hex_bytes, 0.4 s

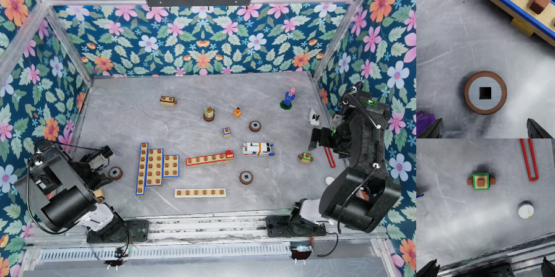R 401 695 368, 2 100 6, 95 0 -31, 96. L -379 820 339, 36 88 29, 63 0 -77, 75. Camera 877, 1 86 51, 100 -1 0

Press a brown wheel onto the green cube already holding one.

8008008008008008000007FD80A8538128107FF3BD
